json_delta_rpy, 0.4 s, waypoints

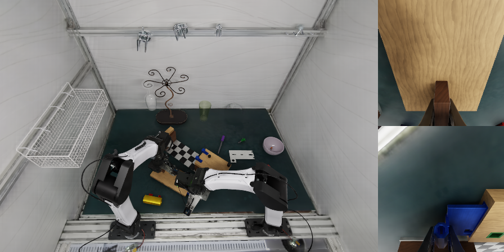R 159 3 31, 25 -7 -97, 48 87 6, 17. L 279 204 48, 3 5 -100, -87 50 0, 14. Camera -135 66 887, 64 -2 -76, -2 -100 1

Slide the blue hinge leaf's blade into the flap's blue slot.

{"right": {"position": {"x": 6.8, "y": 13.2, "z": 3.0}, "rotation": {"roll": 0.9, "pitch": -0.5, "yaw": 0.2}, "grip": 0.00}, "left": {"position": {"x": -0.7, "y": -2.4, "z": 0.1}, "rotation": {"roll": 0.1, "pitch": 0.2, "yaw": -0.3}, "grip": 0.00}}
